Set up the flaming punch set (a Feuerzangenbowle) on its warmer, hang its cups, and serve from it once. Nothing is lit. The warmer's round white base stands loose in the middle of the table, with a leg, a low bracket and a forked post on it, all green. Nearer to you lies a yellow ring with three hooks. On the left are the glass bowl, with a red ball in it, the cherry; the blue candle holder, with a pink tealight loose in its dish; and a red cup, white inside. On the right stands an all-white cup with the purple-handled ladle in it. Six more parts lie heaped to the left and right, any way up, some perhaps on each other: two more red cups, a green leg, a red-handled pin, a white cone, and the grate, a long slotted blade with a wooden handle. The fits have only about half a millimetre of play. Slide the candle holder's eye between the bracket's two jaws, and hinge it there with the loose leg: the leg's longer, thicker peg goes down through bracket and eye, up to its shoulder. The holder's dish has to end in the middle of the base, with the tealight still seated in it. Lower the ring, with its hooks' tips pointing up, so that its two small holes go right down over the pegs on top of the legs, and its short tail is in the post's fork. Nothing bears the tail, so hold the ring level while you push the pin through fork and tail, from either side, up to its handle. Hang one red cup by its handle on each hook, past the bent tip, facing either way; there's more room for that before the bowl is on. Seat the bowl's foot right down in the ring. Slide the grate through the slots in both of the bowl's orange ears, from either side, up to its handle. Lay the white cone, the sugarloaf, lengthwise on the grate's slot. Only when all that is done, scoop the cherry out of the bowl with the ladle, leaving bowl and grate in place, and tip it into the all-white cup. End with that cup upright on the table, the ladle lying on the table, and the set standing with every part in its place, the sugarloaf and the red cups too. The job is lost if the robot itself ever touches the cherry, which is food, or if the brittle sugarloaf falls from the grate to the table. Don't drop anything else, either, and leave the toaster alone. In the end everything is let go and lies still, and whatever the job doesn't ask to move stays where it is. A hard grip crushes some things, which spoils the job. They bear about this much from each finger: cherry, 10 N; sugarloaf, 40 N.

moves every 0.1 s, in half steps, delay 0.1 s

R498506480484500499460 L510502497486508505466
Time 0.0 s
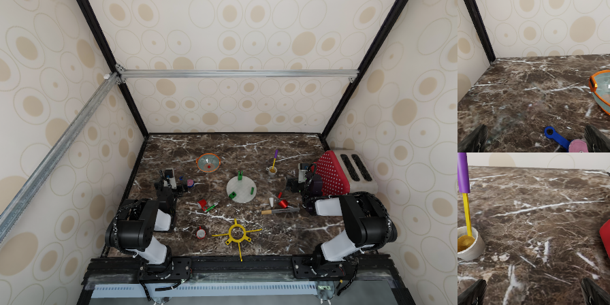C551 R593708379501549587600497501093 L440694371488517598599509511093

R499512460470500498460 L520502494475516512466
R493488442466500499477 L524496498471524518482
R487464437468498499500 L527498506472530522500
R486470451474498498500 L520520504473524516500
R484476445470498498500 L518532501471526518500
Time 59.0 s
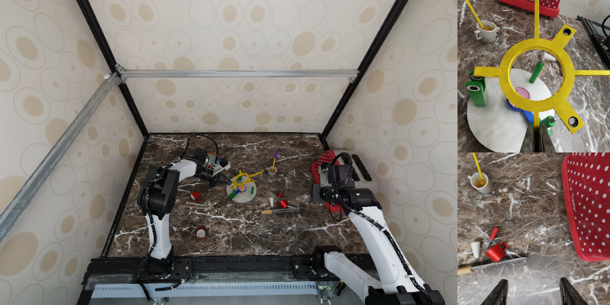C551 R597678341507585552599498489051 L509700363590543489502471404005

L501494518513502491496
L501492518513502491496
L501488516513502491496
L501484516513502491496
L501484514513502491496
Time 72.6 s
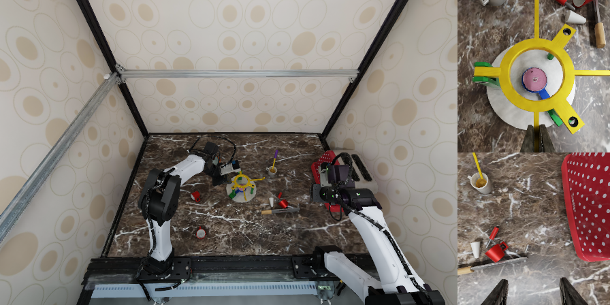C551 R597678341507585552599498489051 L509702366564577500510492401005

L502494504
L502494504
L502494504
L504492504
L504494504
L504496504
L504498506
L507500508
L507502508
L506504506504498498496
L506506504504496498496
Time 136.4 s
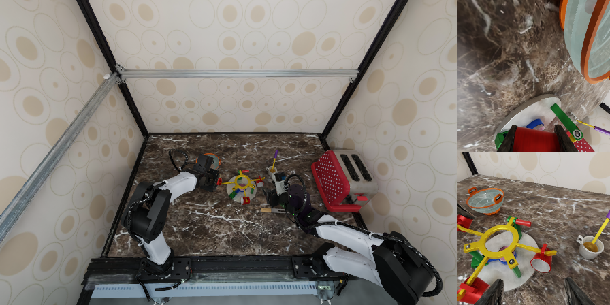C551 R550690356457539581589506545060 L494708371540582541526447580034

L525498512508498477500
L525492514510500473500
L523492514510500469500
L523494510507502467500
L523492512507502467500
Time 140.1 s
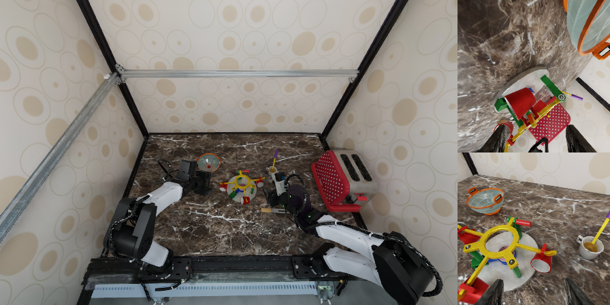C551 R550690356457539581589506545060 L490698365561566543513438577057

L464490523511538543500
L465504515508540546500
L463504515510538547500
L461498519512538547469
L462496521514538547469
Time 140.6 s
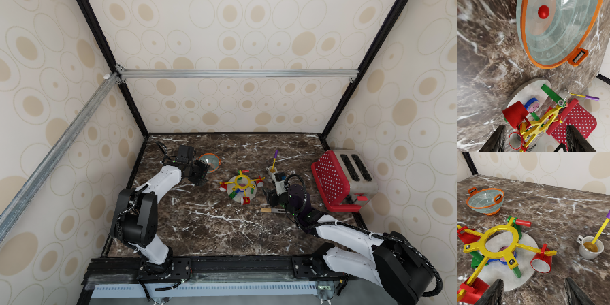C551 R550690356457539581589506545060 L484695373554576536542439567050

L462496521514538549483
L462498521514538549500
L462496521514538549500
L462496523514538549500
L462496523514540551500
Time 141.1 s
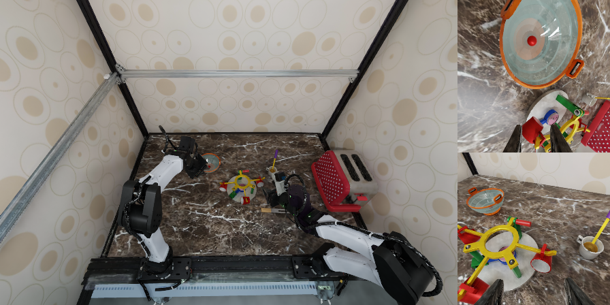C551 R550690356457539581589506545060 L479695379541585533569447549026

L464494525514540551500
L464494525514540551500
L464492527514538551500
L464494527514538551500
L464492531514538551500
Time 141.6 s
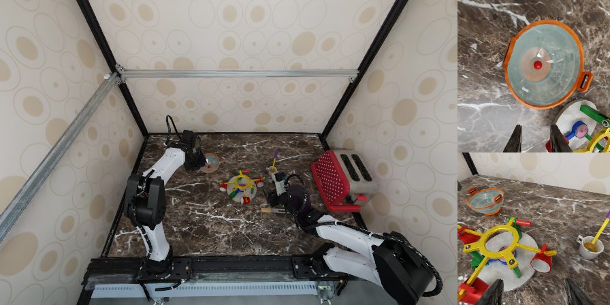C551 R550690356457539581589506545060 L473695385526590534589464528026

L462492533514538549500
L465490537514538549500
L474490524509530537500
L476490522509524531500
L477490520506520528500
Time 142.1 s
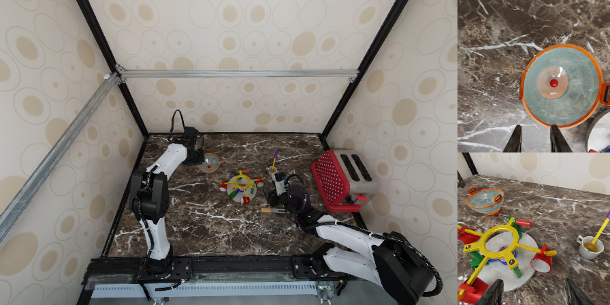C551 R550690356457539581589506545060 L468696391511592538599485507026

L478488522506516526500
L484488521506514522500
L487490517505510518500
L489494515503508514500
L489496517505506512500
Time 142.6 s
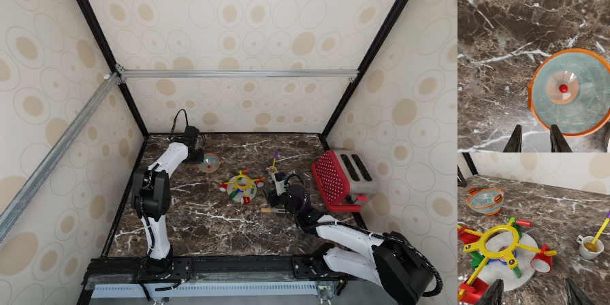C551 R550690356457539581589506545060 L466697394506592539600494499026

L490496521505506512500
L489492519505506512500
L489488517505504510500
L491484515507502508500
L491482515506502506500
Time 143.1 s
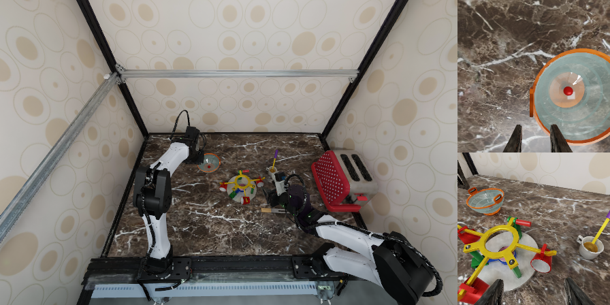C551 R550690356457539581589506545060 L465699395504592538600497496026

L491482513506500506500
L491482511504500506500
L495484508504500506500
L496490504
hold
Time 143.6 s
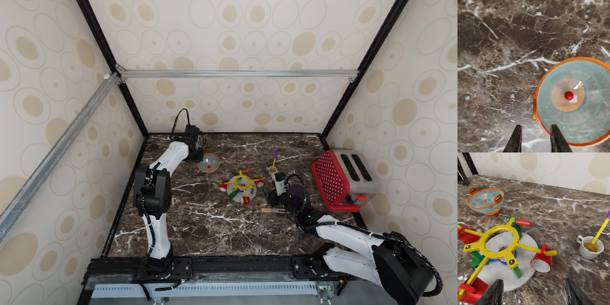C551 R550690356457539581589506545060 L464697397503591541600499496026

hold
hold
L502500496
hold
hold
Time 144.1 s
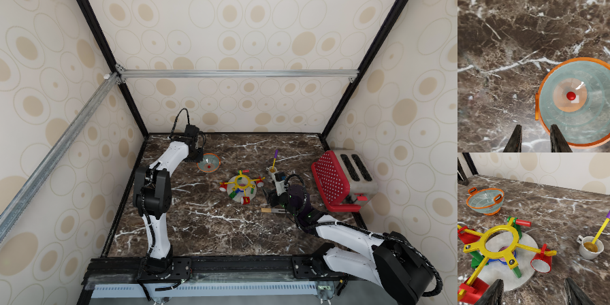C551 R550690356457539581589506545060 L464697397502591541600500496026

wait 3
L503512510
L503522518502500498500
L504528522
L504532524
L504528520
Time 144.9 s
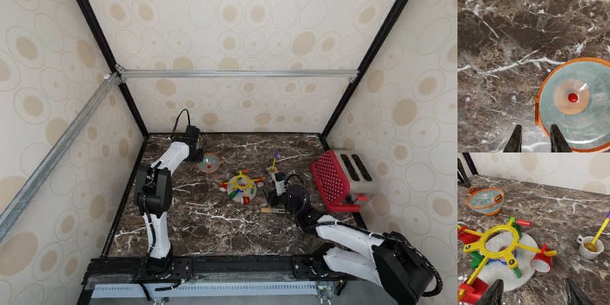C551 R550690356457539581589506545060 L464699398501592540600500496026

L501522518
L501520516
L501526512
L499530510
L499532508498500500500
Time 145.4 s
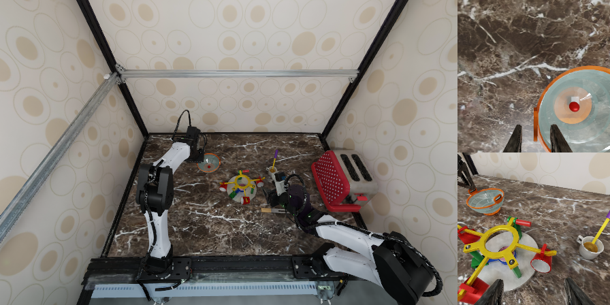C551 R550690356457539581589506545060 L464702400502591542600500496026

L498530504
L498526500
L498518500
L498514502
L498514500
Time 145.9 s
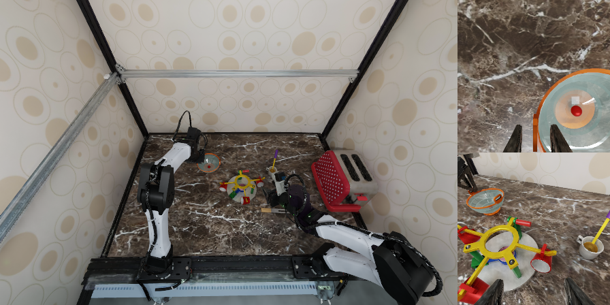C551 R550690356457539581589506545060 L464704401502591541600500496026

L498514500
L498514500
L498514498
L498512496
L498506496
hold
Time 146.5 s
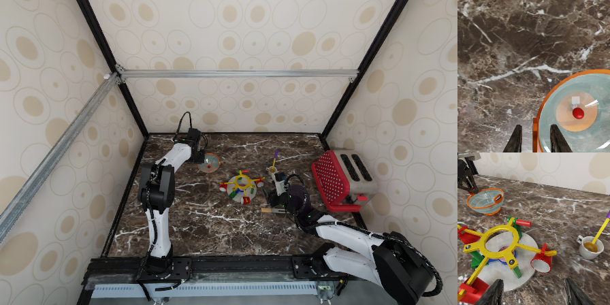C551 R550690356457539581589506545060 L465705401502591541600500496026

hold
hold
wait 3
L500498500500500498474
L500498500500500498474
L500498500500500498491
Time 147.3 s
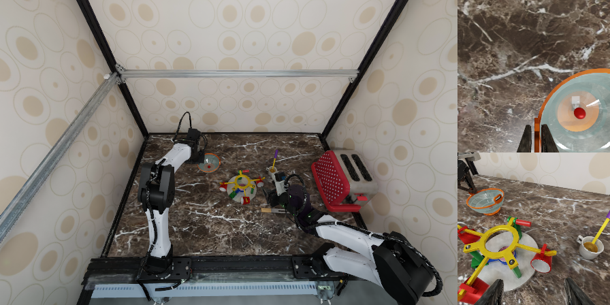C551 R550690356457539581589506545060 L464706401501591541600500496006

hold
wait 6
R517510489485504493500 L503472486494498502497
R534518475473508486500 L504446472490496503497
R534516475475508486500 L504444472490496503497
R538510475475510488500 L522424474498494500497
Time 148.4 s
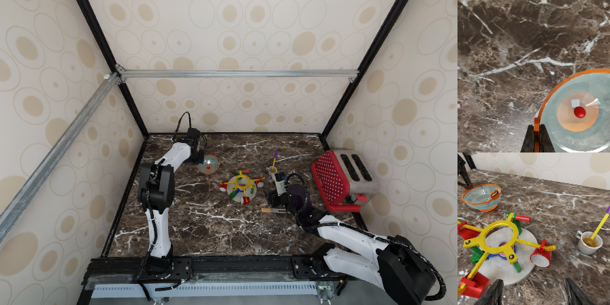C551 R551689355458543579589506544060 L463705398501594535600501496004

R546512476473514486500 L537402481506490500497
R546508478475514488500 L541392487512490499497
R547500480475516488500 L553378482516490497497
R546504478473516488500 L556374473518490497497
R544508478473516488500 L546384474518488497497
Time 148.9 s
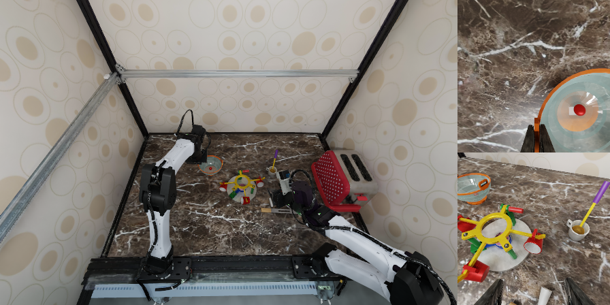C551 R556687352464554576592506539060 L468698393497595530600503500004

R546508476473516488500 L552390472518488497497
R546508474473516486500 L554394468516486497497
R542506477475516488500 L550402472516486497497
R544506474475516488500 L558404467518486497497
R548508472473516488500 L561408463520486494497
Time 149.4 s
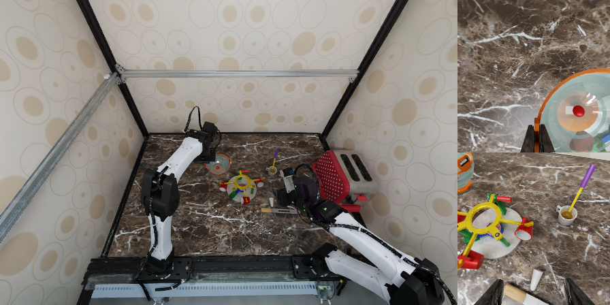C551 R561685349472564571594505533060 L479687386496595531600504503004

R544506474475516488500 L556412468520486494497
R544504474475516488500 L561420465521488492497
R544506472475516486500 L566428467521488492497
R544510474475514486500 L560436469521488492497
R544510474475514488500 L565450463519490492497
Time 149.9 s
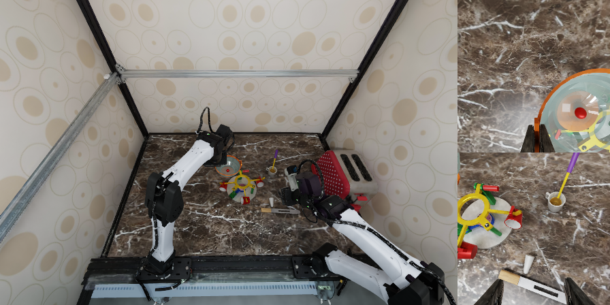C551 R567683346479573565596504526060 L491682378494594533600504506004

R542508475477514488500 L563458463517490493497
R538504477479514490500 L555462466517490493497
R536504477481512489500 L546472470515492493497
R536504479481512489500 L534478477514492495497
R535506481483510491500 L529478484516492495497
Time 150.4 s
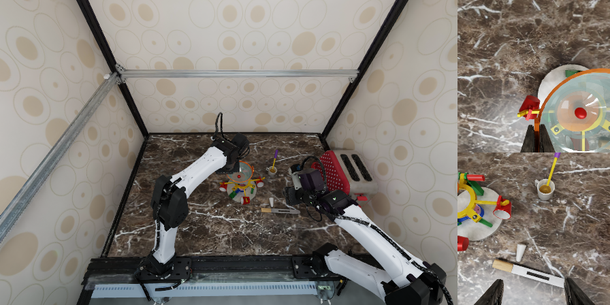C551 R571682344486580559598502521060 L504683370495594534600503506004

R531504484485510493500 L525474492517492493497
R525506484487508493500 L518472499517494493497
R521504484490506495500 L514472503516494495497
R521502486492506495500 L510476503514496495497
R523500488492506495500 L510482501514496495497
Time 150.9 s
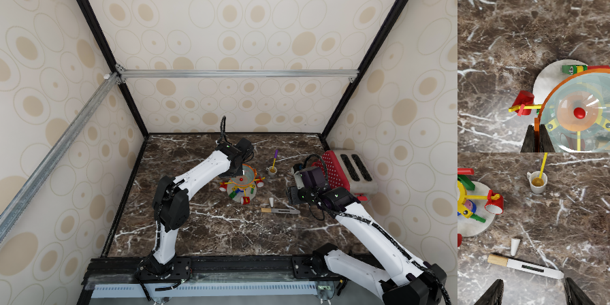C551 R574682343490583555598501517060 L507685367494593535600503509004

R521498488492506495500 L508488501512498497497
R521498488492506495500 L508492499512498497497
R519502488492506495500 L508494499510498497497
R517506489492504497500 L508494499508498497497
R515506489494504496500 L508492501508498497497
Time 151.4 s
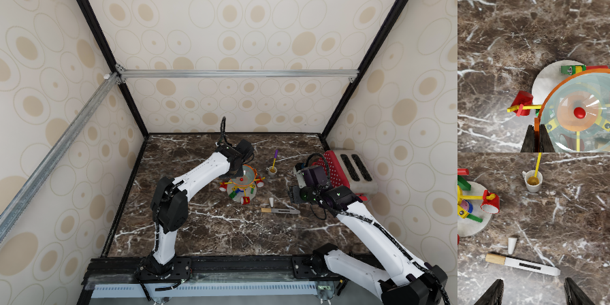C551 R576681343491583554599500515060 L507686367495593537600502509004

R513504489494502496500 L508492501508498497497
R511504489494502496500 L508492501506498498497
R511504489494502496500 L506492500506498500497
R507504491 L506492500506498500497
R506502494 L504492500
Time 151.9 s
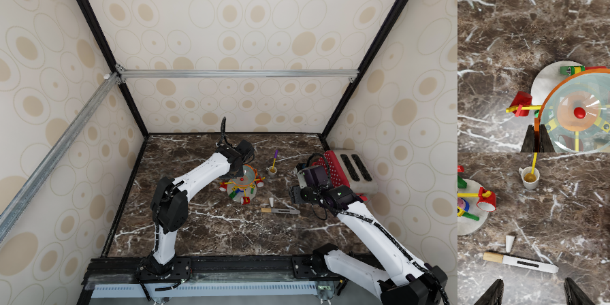C551 R577681342493585553599500514060 L507686367495592538600502509004

R504502496 L504492502
L500492502
L500490500
L500490500
L498490500
L498490502
L498492502
L500492502
L500494502
L500496502
L500496502
L500498502
L500498504
L502498504504500498497
L502502504
L502504504
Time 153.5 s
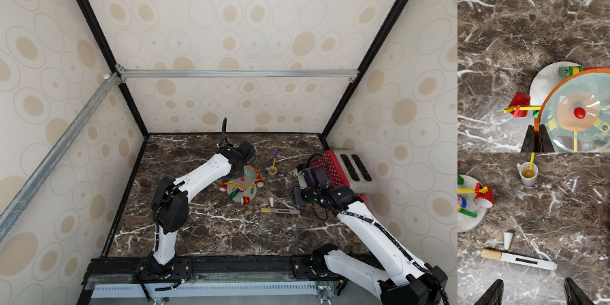C551 R578682342494585552599499514060 L508686367495592539599501510004

L502506504
L500506502
L500506502
L498506500
L500506500
